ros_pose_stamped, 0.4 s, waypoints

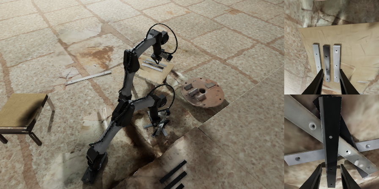R 254 174 16, 11 -6 -99, 55 -83 11, 41. L 168 557 266, 11 18 -98, -23 -95 -20, 34. Camera 408 -583 1112, -21 66 -72, 95 31 0
right_pose: {position: {x: 0.2541, y: 0.1740, z: 0.0163}, orientation: {x: 0.956, y: 0.288, z: 0.045, w: 0.043}}
right_gripper: {position: 0.0409}
left_pose: {position: {x: 0.1685, y: 0.5572, z: 0.2657}, orientation: {x: -0.987, y: 0.122, z: -0.043, w: 0.098}}
left_gripper: {position: 0.0338}

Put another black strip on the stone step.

right_pose: {position: {x: 0.2538, y: 0.1742, z: 0.0162}, orientation: {x: 0.955, y: 0.289, z: 0.045, w: 0.041}}
right_gripper: {position: 0.0417}
left_pose: {position: {x: 0.1669, y: 0.5529, z: 0.2709}, orientation: {x: -0.987, y: 0.122, z: -0.043, w: 0.097}}
left_gripper: {position: 0.0335}
